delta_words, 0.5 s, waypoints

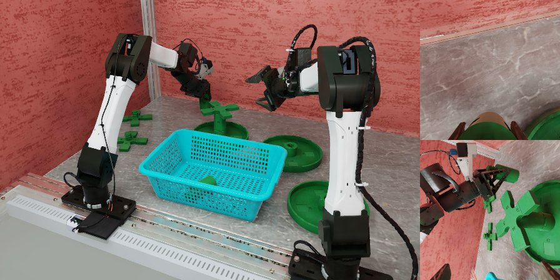R 136 403 1036, -66 32 68, 45 89 2, 77. L -25 517 1264, 47 73 50, 76 -4 -65, 40. Camera 618, 0 49 87, 100 1 0

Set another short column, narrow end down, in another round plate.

R right 0 tipaway 0 open 1 L right 81 up 135 near 61 tipaway 1 ccw 18 tipright 36 close 40
